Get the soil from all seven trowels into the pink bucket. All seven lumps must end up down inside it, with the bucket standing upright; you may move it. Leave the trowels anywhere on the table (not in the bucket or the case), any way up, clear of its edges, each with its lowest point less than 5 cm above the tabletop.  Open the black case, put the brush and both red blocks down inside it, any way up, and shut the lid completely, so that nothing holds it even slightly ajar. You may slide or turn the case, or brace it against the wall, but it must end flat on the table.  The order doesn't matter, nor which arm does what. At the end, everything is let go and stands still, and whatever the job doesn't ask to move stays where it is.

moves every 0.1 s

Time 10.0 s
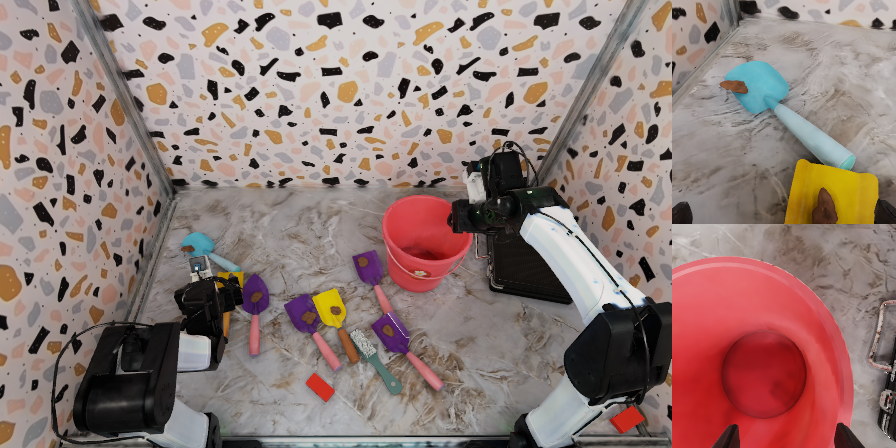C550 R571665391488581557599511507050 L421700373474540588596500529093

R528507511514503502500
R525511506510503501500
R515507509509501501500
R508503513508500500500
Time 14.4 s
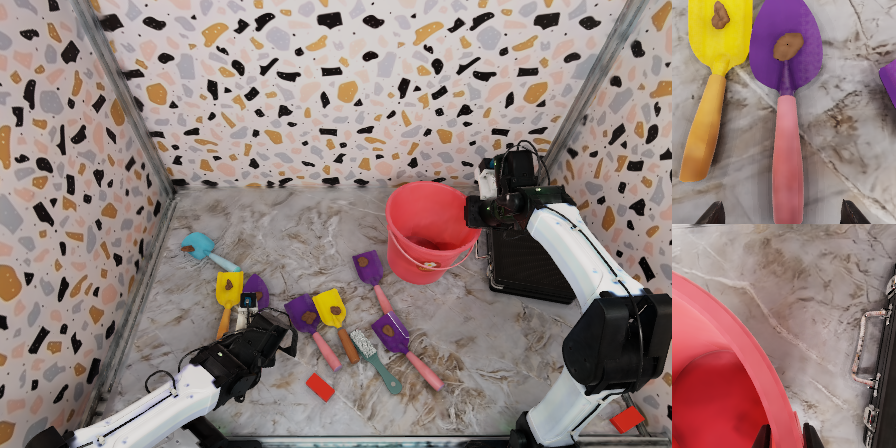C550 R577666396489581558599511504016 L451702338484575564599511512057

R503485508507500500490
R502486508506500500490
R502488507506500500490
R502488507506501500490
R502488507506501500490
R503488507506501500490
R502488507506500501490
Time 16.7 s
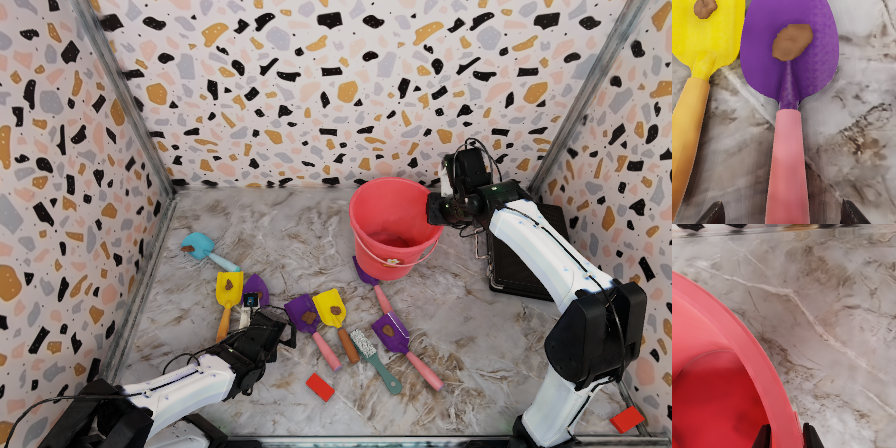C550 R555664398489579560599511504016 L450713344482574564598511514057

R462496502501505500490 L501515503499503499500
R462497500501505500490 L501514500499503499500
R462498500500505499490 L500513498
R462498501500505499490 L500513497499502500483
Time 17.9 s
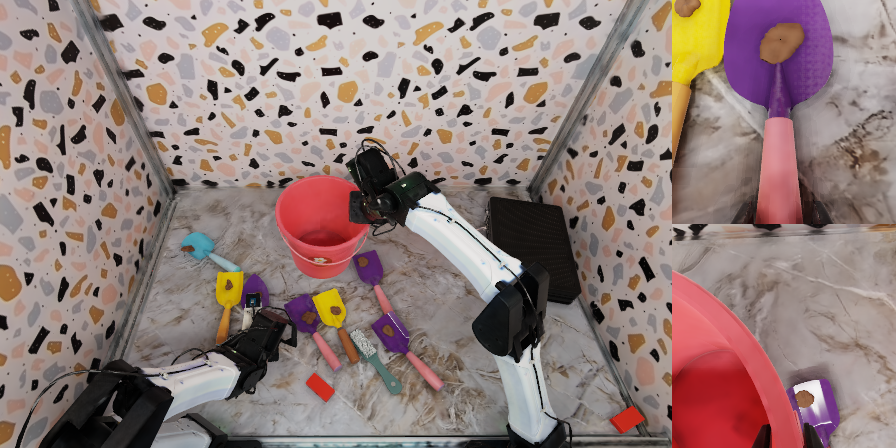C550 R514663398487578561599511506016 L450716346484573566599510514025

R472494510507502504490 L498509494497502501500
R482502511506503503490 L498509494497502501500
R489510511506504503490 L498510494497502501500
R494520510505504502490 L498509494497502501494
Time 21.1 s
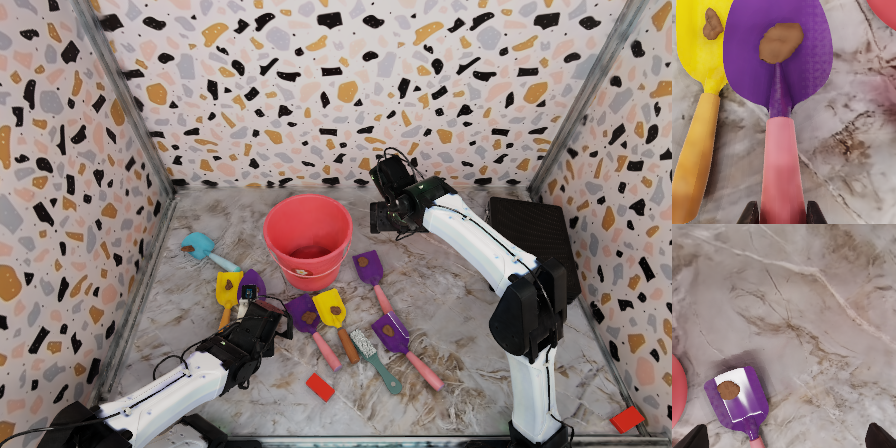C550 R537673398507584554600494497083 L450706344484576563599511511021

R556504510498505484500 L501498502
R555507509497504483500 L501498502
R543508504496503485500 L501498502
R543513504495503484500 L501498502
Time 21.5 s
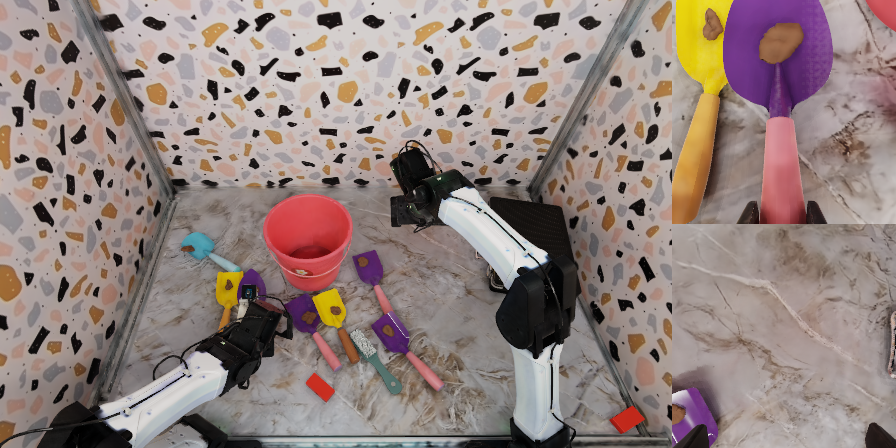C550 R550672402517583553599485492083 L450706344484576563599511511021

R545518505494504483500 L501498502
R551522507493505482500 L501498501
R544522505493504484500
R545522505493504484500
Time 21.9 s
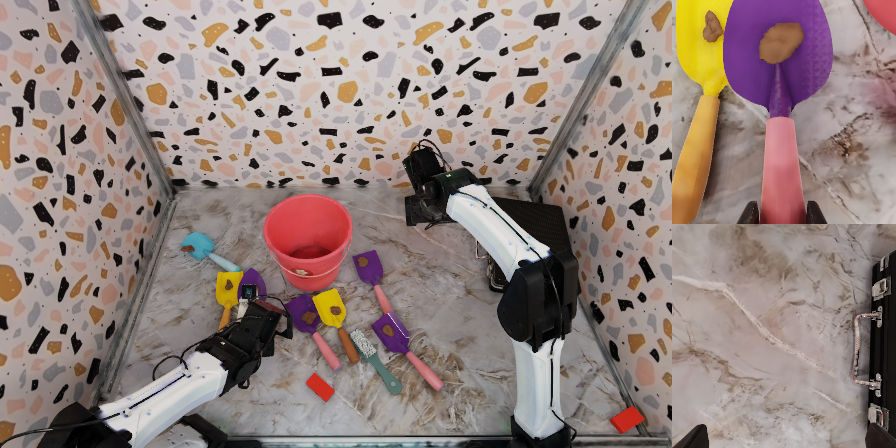C550 R561675406527582550596475489083 L450706344484575564599511511021

R545521505493504483500
R550524506492504482500
R543522505493504484500
R544520505493504484500
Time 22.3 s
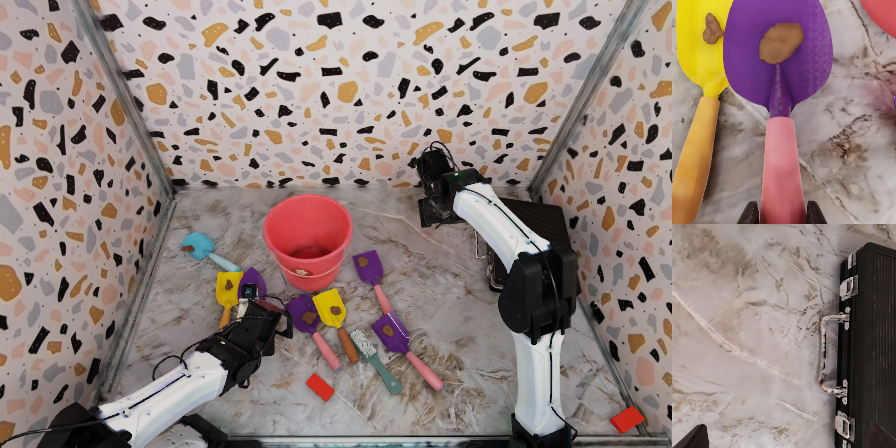C550 R572680409537581546593465487083 L450705344485575564599511511021

R544519506494504484500
R549520508494505482500
R542517506494504485500
R543516506494504484500
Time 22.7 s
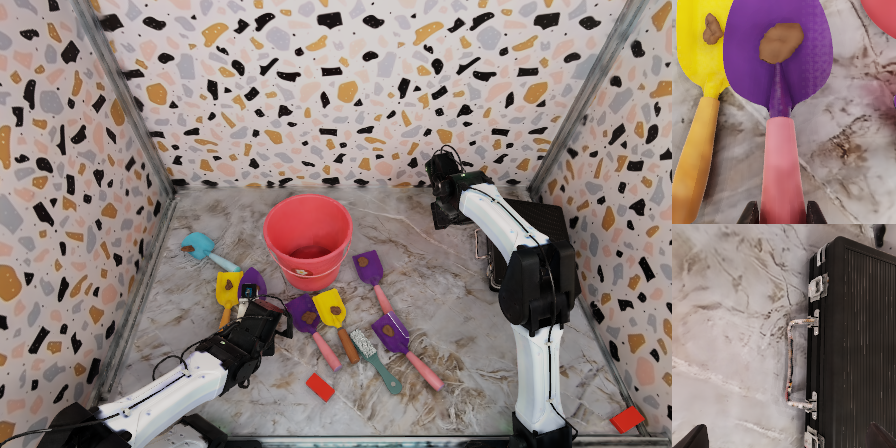C550 R583685411547578541588455485083 L450705344485575564599511511021

R543514507495504484500
R546514508495504483500
R541513506495504485500
R537513503495504486500
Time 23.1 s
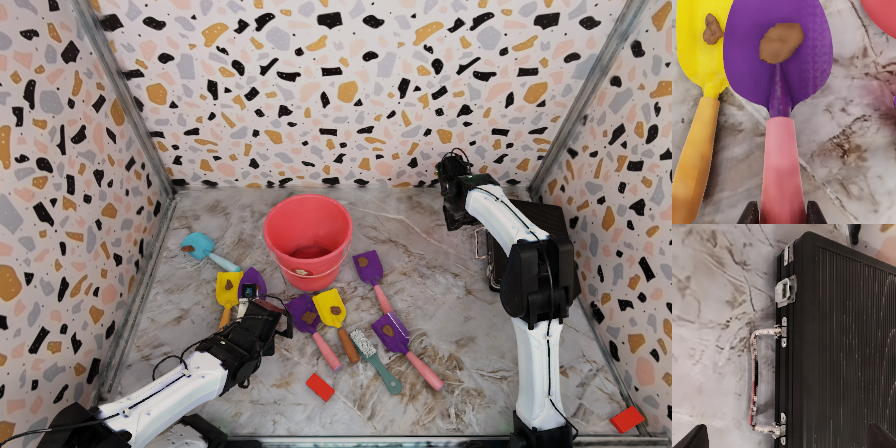C550 R594689414556574537583446484083 L450705344485575564599511511021

R531512501495504488500
R528511500495504490500
R526512499495503491500
R524511498495503491500
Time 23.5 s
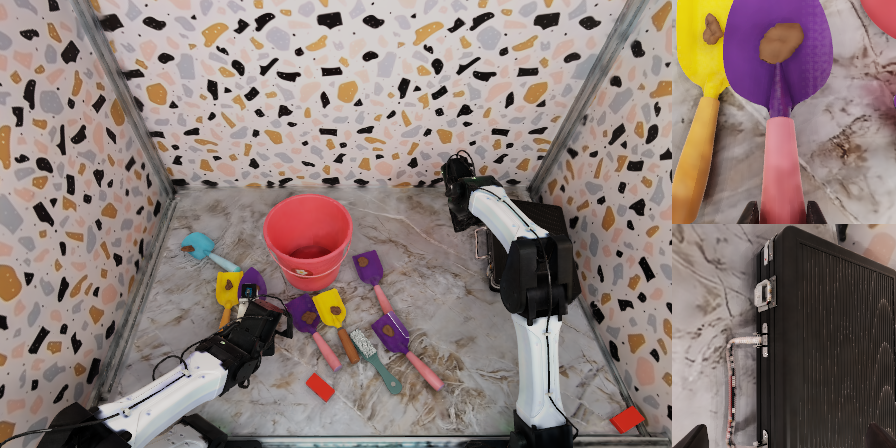C550 R599691416560572534580442482083 L450705344485575564599511511021

R521509497495503492500
R519511496494503492500
R518511496494503492500
R519510495494503492500
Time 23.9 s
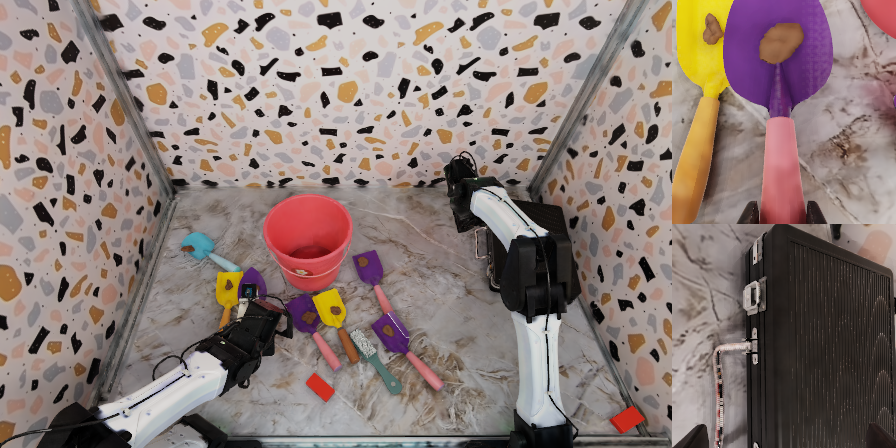C550 R602693416562571533578440482083 L450705344485575564599511511021

R519509495494503493500
R517507494495502493500
R514506494495502494500
R512505493495502494500
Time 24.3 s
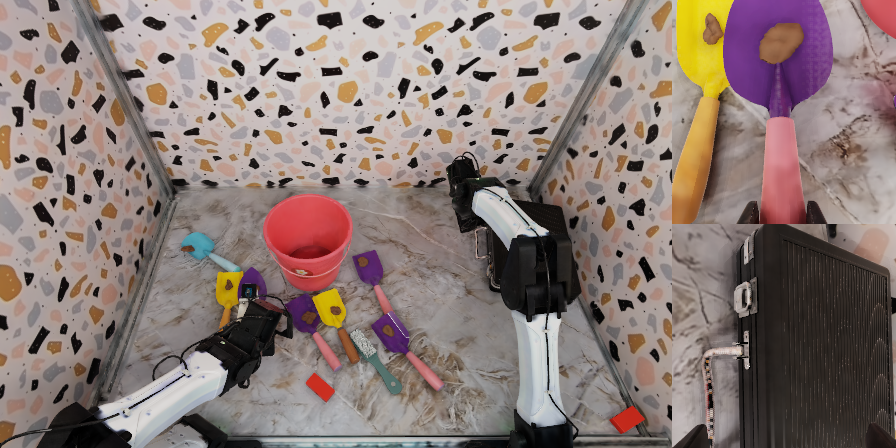C550 R604694417563571532577439482083 L450705344485575564599511511021

R511506493495502494500
R510506493495502494500
R510506493495502494500
R510506493495501494500
R510506493495501495500
R510506493495502495500
R510506493495502495500
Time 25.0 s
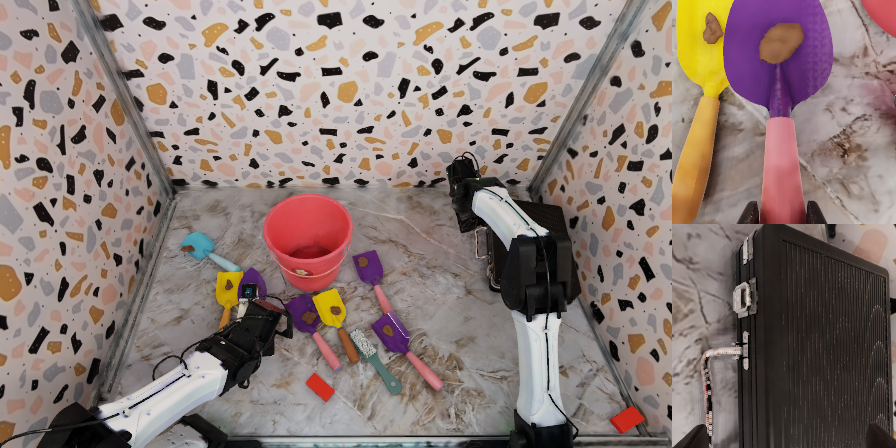C550 R604694417563570532577439482083 L450705344484575564599511511021

R510506493495502495500
R510506492495502495500
R510507492495502495500
R510507492495502495500
R510507492495502495500
R510507492495502495500
R510507492495502495500
R509507492495502495500
R507507493495501496500
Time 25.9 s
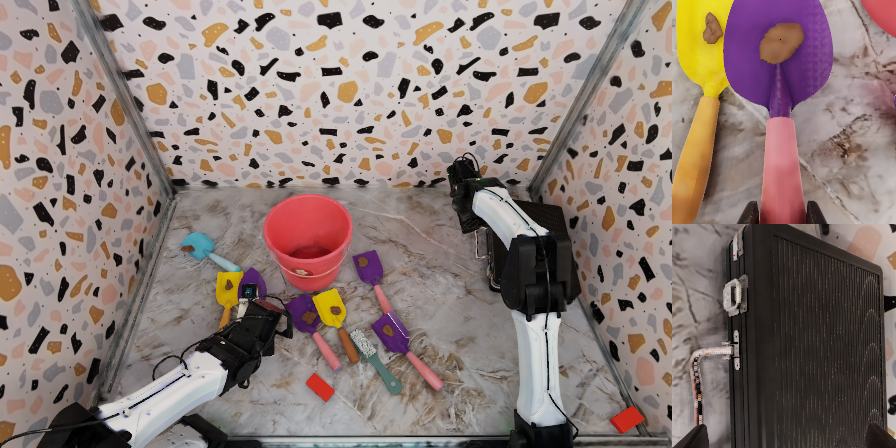C550 R606694416565569531575437481083 L450705344484575564599511511021

R504505495496500497500
R502504496497500498500
R502503496
R501503496
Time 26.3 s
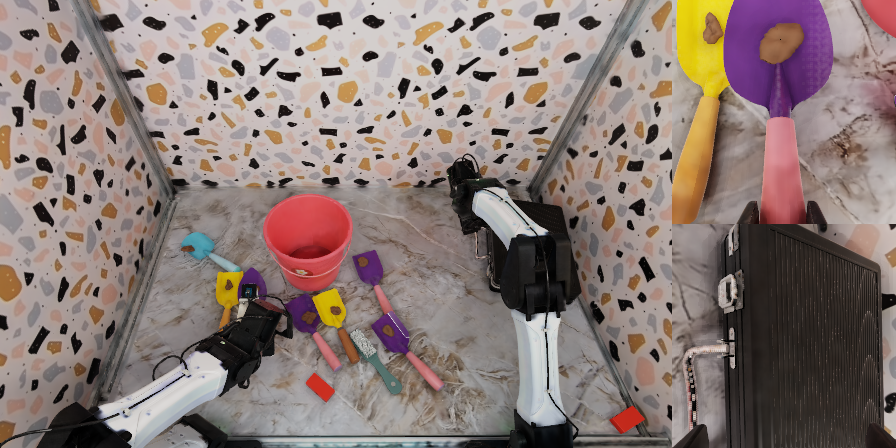C550 R606694416567569529574436482083 L450705344484575564599511511021

R501504496
R501504497
R501504497 L494495500497505503490
R501503497 L489489500493511506490
R505511490495500500500 L484478503492516507490
R509518484493500500500 L483472505491519506490
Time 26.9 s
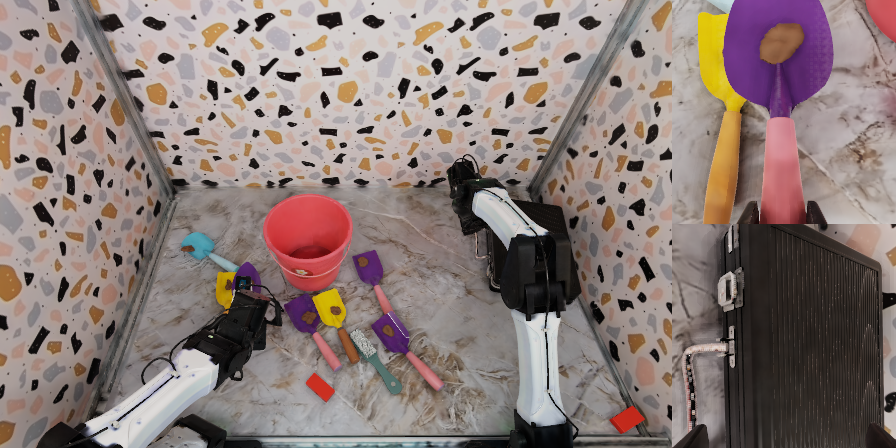C550 R606695416567569529574435482083 L446701346484576563599514508021

R514520481492499501500 L484471505491521506490
R516512484494497501500 L486472505491522505490
R511498493498497502500 L494482501492520504490
R509487498501495503500 L495481503493520504490
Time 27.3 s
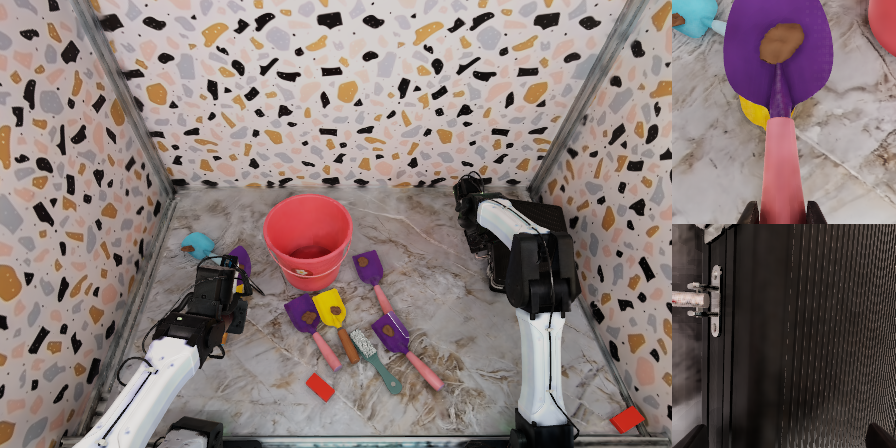C550 R613706409568571519573432491083 L438688350489578562598520493021

R508480501503493504500 L495479505493520504490
R507480499503493504500 L494478507494517503490
R511481497502493503500 L494475511495518503490
R516481496500493501500 L496476511494519503490
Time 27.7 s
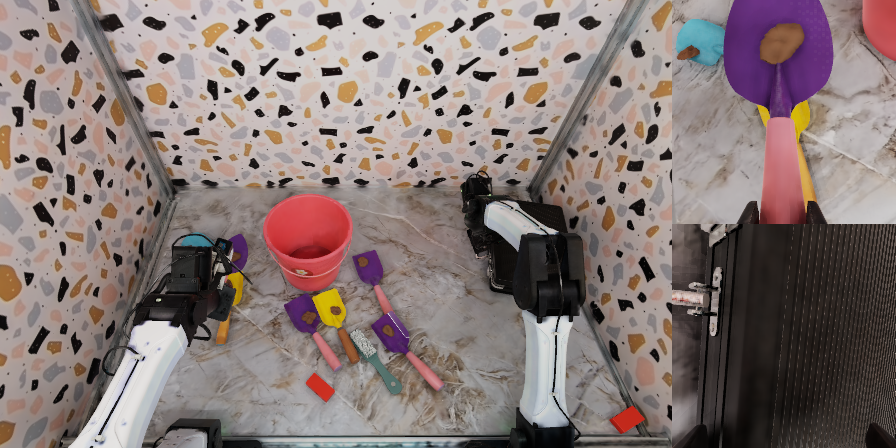C550 R614705409564573524576435496083 L433678354492579561595524480021

R518482495500494500500 L496479511494518503490
R523482494500495500500 L499477514495519504490
R527482494500496499500 L500477516494520504490
R528482494500497498500 L502483514495518503490
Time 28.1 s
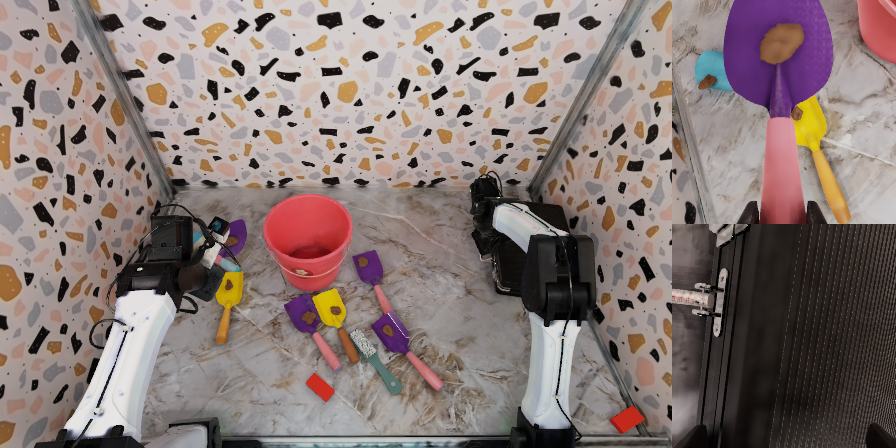C550 R616705408560576526578437503083 L431668359495581559590529468021

R535482495501499497500 L505483516495519504490
R542482497502501497500 L509484517494521505490
R548480498504502496500 L513483522493523506490
R553480500505503496500 L516485524493524507490
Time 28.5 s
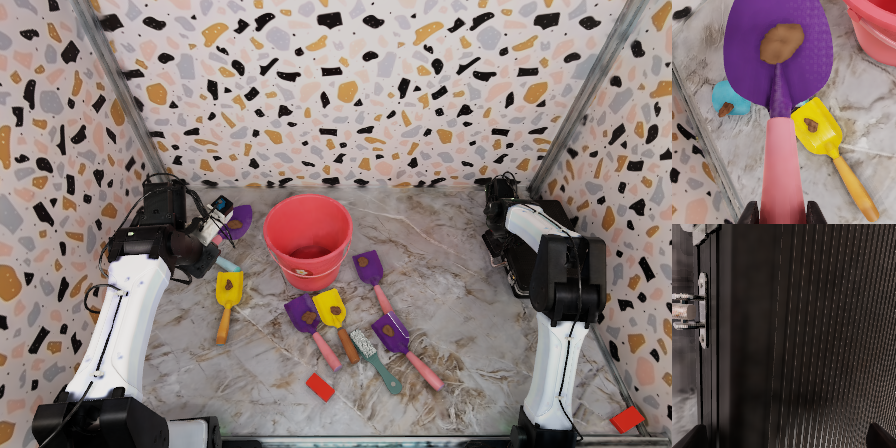C550 R622706406557579525579440509083 L430658368499582557580535452021

R542479501506503495500 L522492522491525507490
R540478501506505493500 L526497520490526508490
R540465500507507491500 L529502519490526508490
R540453499507508491500 L529506517489526509490
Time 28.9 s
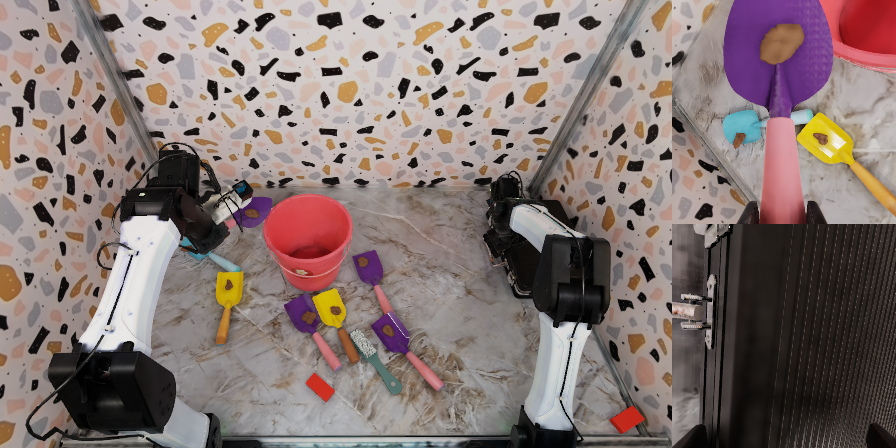C550 R622706407553581526581443512084 L435654376502585553565539435021

R541442499507508490500 L530510516489525509490
R542431499507508490500 L530512516489525510490
R542435499508508488500 L521513508491518507490
R542442499509509487500 L512512501493511503490
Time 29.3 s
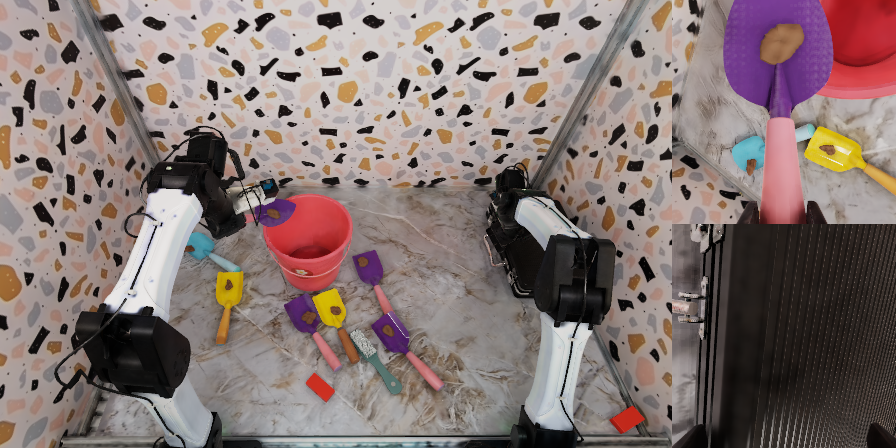C550 R623701407550583525583446514084 L445654383505589545543539419021

R547438498509509487500 L514513502492513504490
R547439498510509487500 L513511503494511503490
R546442498510509486500 L511511505495508502490
R551437498510510486500 L517516505493512504490
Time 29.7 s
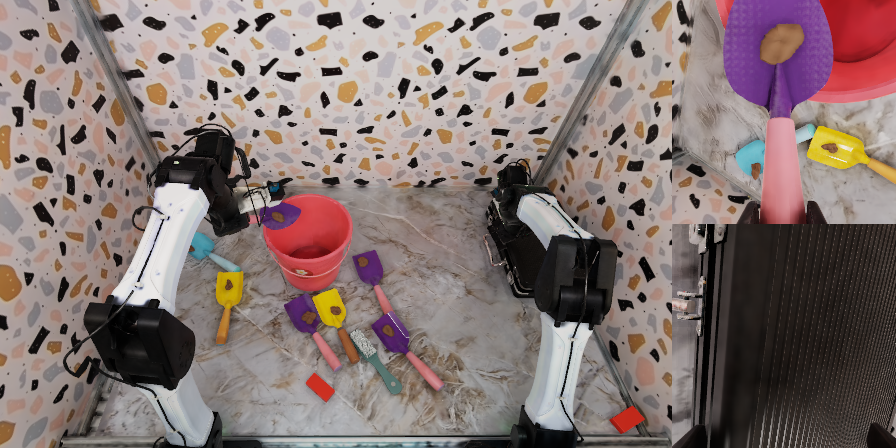C550 R623699407549584525583447515084 L447655384504590543535539415021

R551437498510510486500 L515513505493510503490
R550439498510510486500 L513512505494508501490
R550447497511511485500 L507513499495505500490
R556440497511511485500 L513515504494510503490
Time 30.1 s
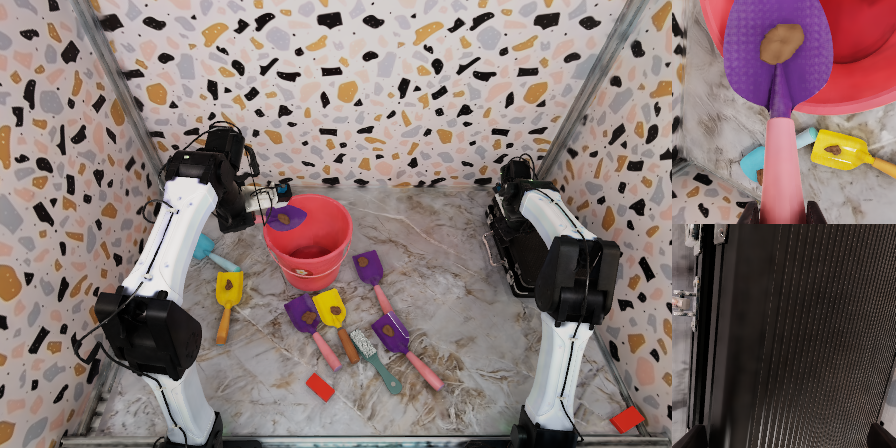C550 R623696407548584525584447516084 L449655386504591541527538412021

R556440498511511485500 L513514505494509502490
R555441498511511485500 L513513504495508501490
R554447497511511484500 L508514499495505500490
R554452497511511484500 L505511497495503499490
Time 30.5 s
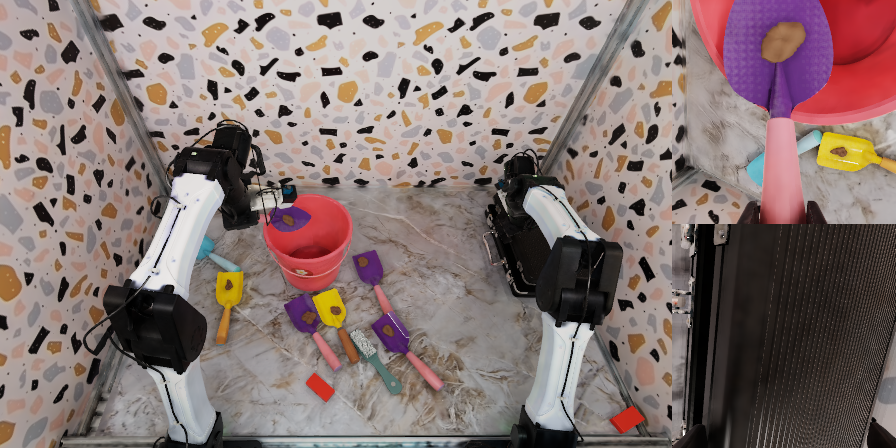C550 R623693408547585525584448516084 L451656387503592539522538410021

R554452497511512484500 L505511498496502499490
R554452497511512484500 L505510498496502498490
R554452497511512484500 L506510498496502498490
R554452497511512484500 L506510498496502498490
R554452497511512484500 L506510498496502498490
R554452497511512484500 L506510498496502498490
R554452497511512484500 L506510498496502498490
R554452497511512484500 L506510498496502498490
R554452497511512484500 L505509499496502498490
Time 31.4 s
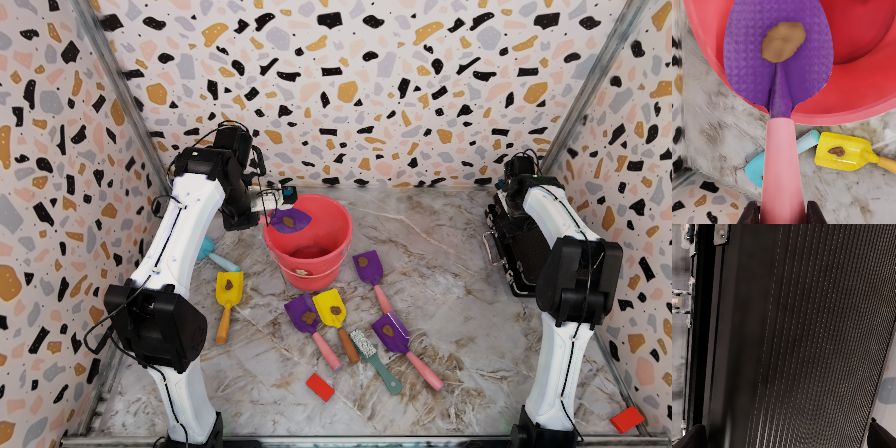C550 R623693408547585525584448516084 L451657387504592538521536409021

R500500500500500500500 L500500500500500500490
L500500500500500500490
R503498500 L500498500
R504498500 L500497500
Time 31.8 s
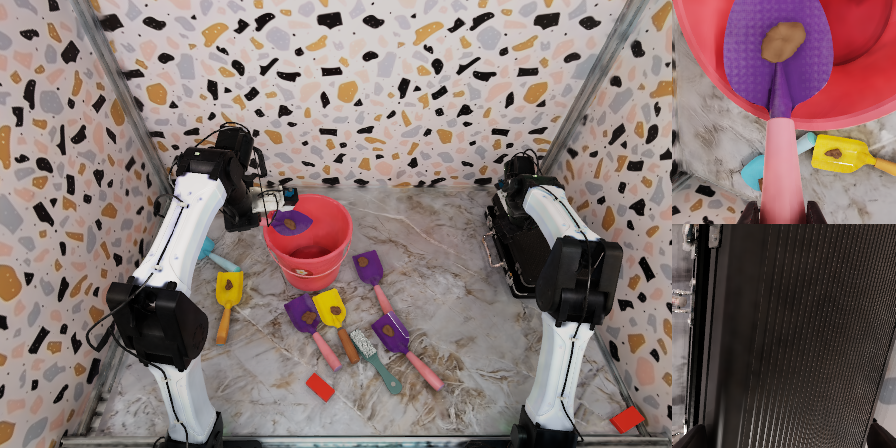C550 R623693408547585525584449517084 L452658387504593537521535409021

R504498500 L500497500
R504498500 L505500503500504501490
R504498500 L511503506499507503490
R504498500 L519508513498514507490
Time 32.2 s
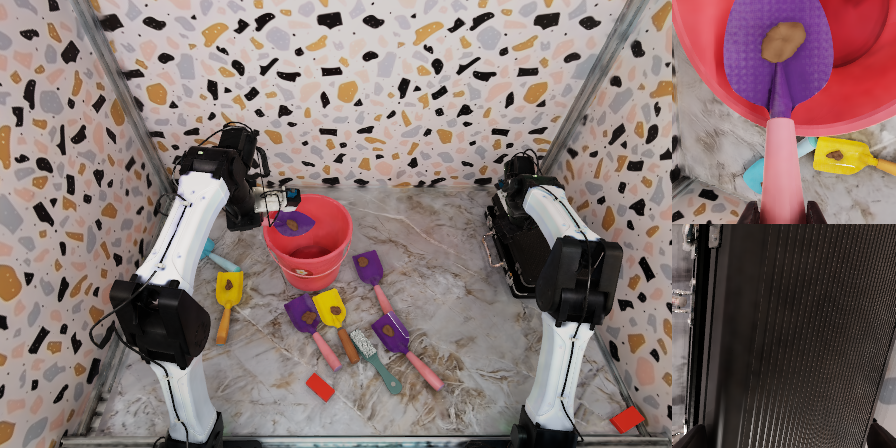C550 R623693408547585525584449517084 L453659387504593536518535408021

R503498500 L523512518498518510490
R503498500 L520516520498520514490
R503498500 L516518520499520517490
R503498500 L510517519501518520490
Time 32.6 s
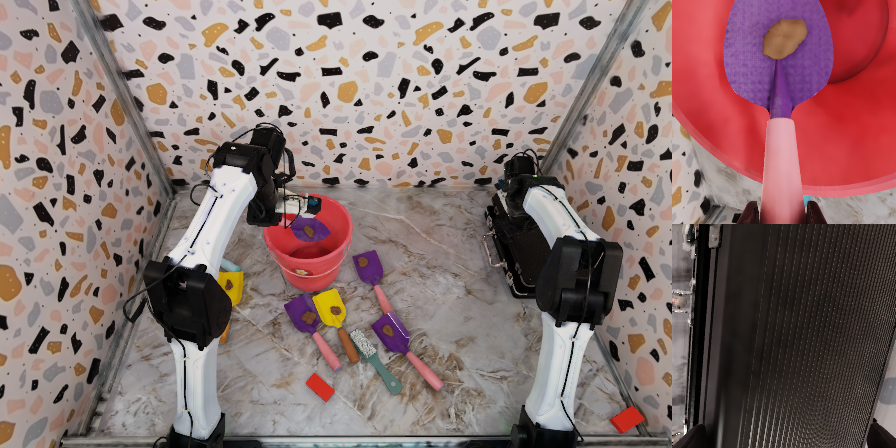C550 R623693408547585525584449517084 L463665394501595532492532406020

R503498500 L506515518502517523490
R503498500 L501511517504514525490
R503498500 L498507518506511527490
R497497499503503496500 L494501516508508526490
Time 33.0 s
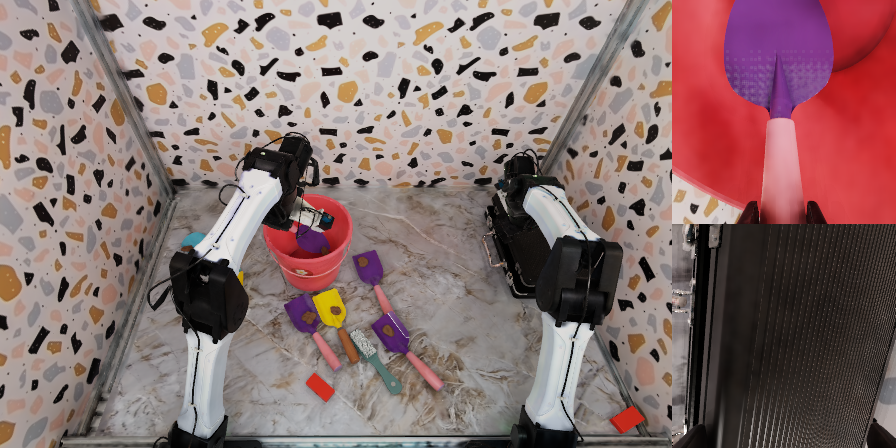C550 R623693408547585525584448517084 L467671398485593534470528409020

R492495498504505493500 L491496515509505524490
R488494498506506491500 L489493514508502521490
R490493498505505492500 L488496510506500516490
R489491498506505494500 L490498507504500513490
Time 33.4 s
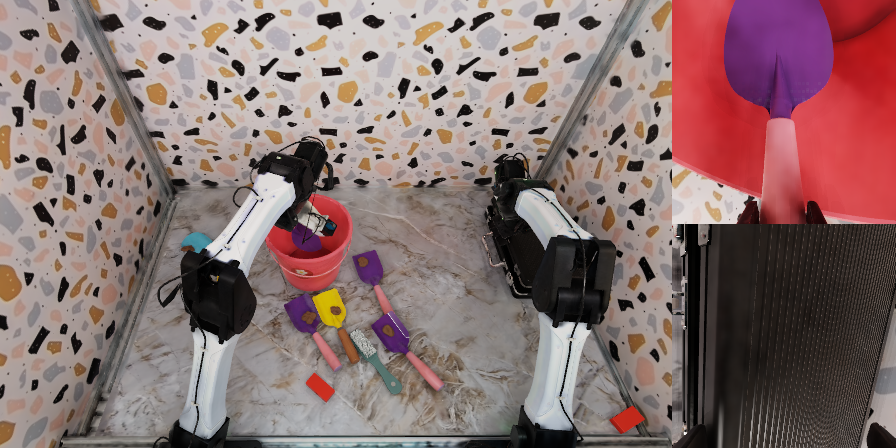C550 R622694407555580523581442512084 L467670400472587540460528413020

R487489498507504495500 L493497505504500510490
R485489498507504495500 L495498504503500510490
R483487498508504495500 L496500502503500509490
R481485499508503496500 L496501502502500509490
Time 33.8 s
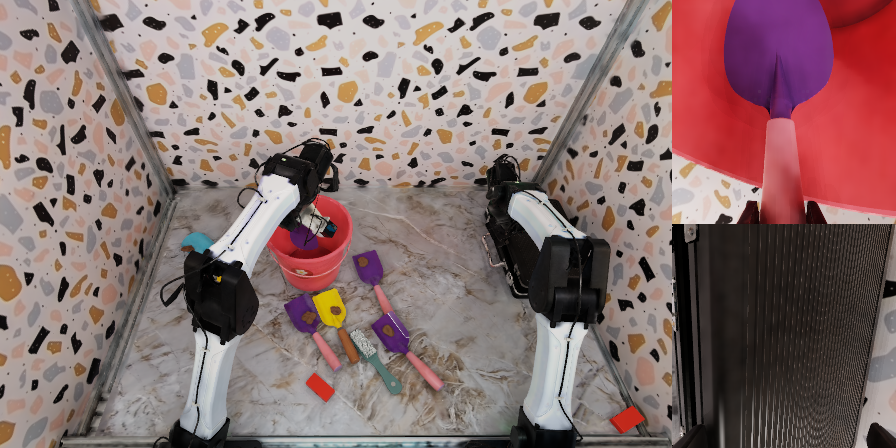C550 R622694406562576522576436507084 L467670401467584543457527414020

R480486499508502498500 L495502502502499509490
R482486499507501500500 L495499502502499507490
R485487499506500501500 L494500502502499505490
R487487499506499502500 L494501502501499504490
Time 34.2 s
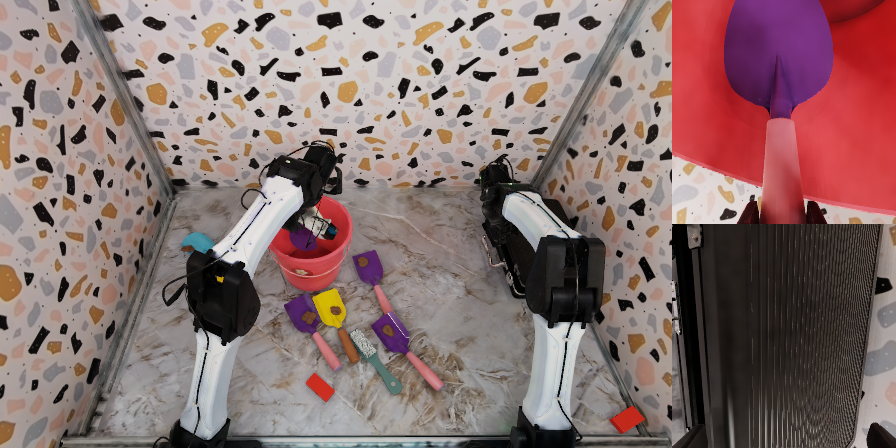C550 R620693406565573523574433503084 L467670401465583544455526414020

R486488499505499502500 L494501502501498504490
R486488499505498502500 L494499502501498504490
R486488500504498503500 L494499502501498503490
R485488500504498503500 L494499502501499503490
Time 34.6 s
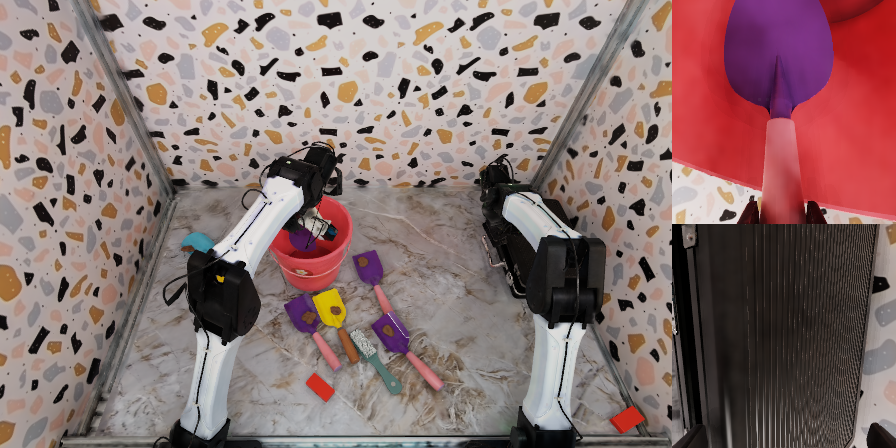C550 R621693406565572523574433503084 L467671401464583543455525414020

R485488500504498503500 L495498502501499503490
R485488500504498503500 L495498502501499503490
R485488500504498503500 L495498502502498503490
R485488500504498503500 L495498502502498503490
R485488500504498503500 L495498502501498503490
R487490500504498503500 L495498502501499503490
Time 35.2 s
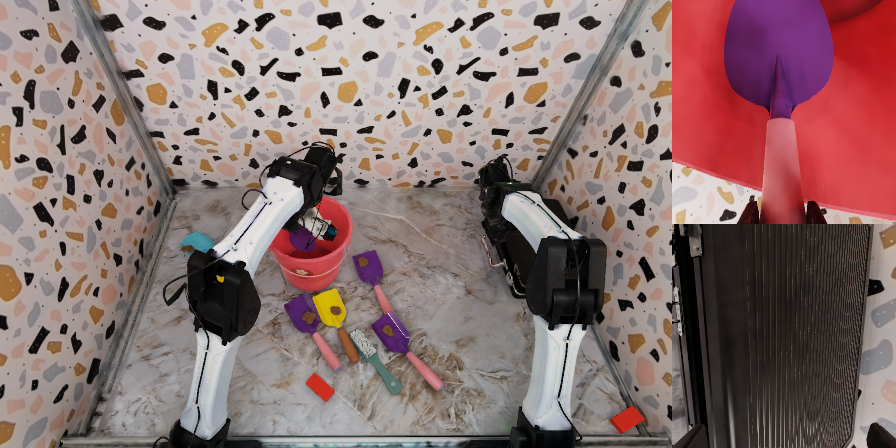C550 R619691407565572525574433501084 L467671401464583543455525414020

R490495499502498503500 L495498502501499503490
R495502499 L494498501501499503490
R497507499 L495498501502498503490
R497508499 L495498501502498503490
